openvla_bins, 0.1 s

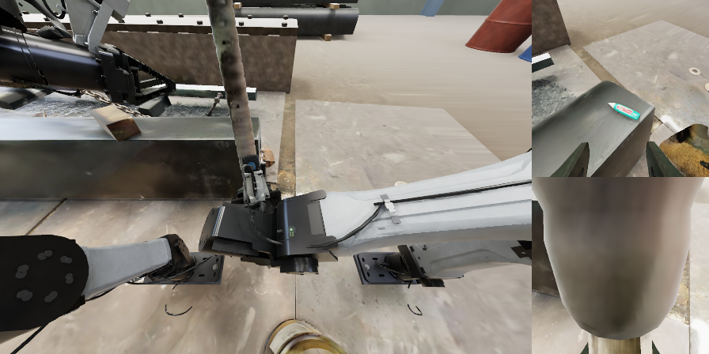R -35 24 384, -23 -47 85, 97 -20 15, 26. L -201 -187 292, 65 -26 71, 71 56 -44, 49. Camera 602, 0 -60 -80

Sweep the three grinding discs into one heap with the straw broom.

128 128 128 129 128 128 0 128 128 128 128 128 128 133
